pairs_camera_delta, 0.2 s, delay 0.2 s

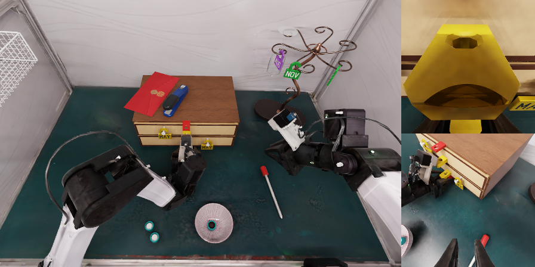R 194 44 581, -53 -4 85, 73 -53 43, 19. L -50 62 785, -2 -56 83, 100 1 4, 50. Camera 688, 3 -61 -79

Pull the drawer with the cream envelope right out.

R: rotation rx=+0.1 ry=+0.0 rz=+0.0 grip=+1 | L: position x=+2 y=-2 z=-10 rotation rx=+1.1 ry=+0.2 rz=-1.1 grip=+1
